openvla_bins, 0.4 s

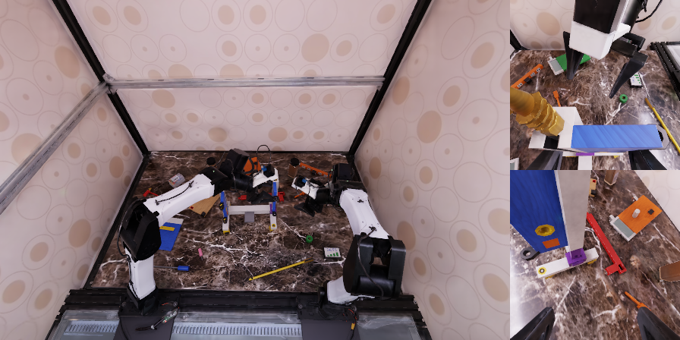R 176 107 840, -61 15 77, 39 -80 46, 78. L 62 79 797, 87 31 38, 0 78 -63, 62. Camera 885, -1 -64 -77

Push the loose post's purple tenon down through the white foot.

128 128 128 128 128 128 211 128 133 135 128 128 128 57
